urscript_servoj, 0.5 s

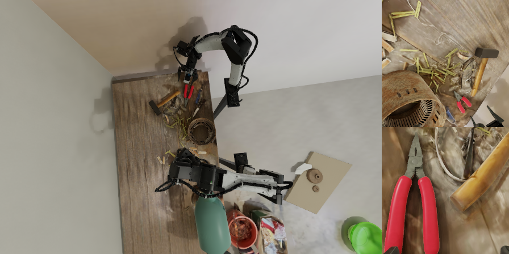R joints -34 102 62 -50 -42 -110, 312 -335 72, 37 56 -74, 92 -31 23, 81. L joints -15 94 103 -71 16 -63, 358 116 273, 36 -39 -85, 59 -61 52, 42. Camera 313 93 960, -1 -14 -99, -100 9 0
servoj([-0.5969, 1.7843, 1.0855, -0.8786, -0.7311, -1.9244]) # right
rq_move(36) # right
servoj([-0.2639, 1.6431, 1.7907, -1.2365, 0.2854, -1.0916]) # left
rq_move(140) # left

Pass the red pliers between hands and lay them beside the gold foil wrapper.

servoj([-0.5992, 1.7851, 1.0793, -0.9021, -0.7456, -1.9279]) # right
rq_move(38) # right
servoj([-0.2639, 1.6431, 1.7907, -1.2365, 0.2854, -1.0954]) # left
rq_move(136) # left
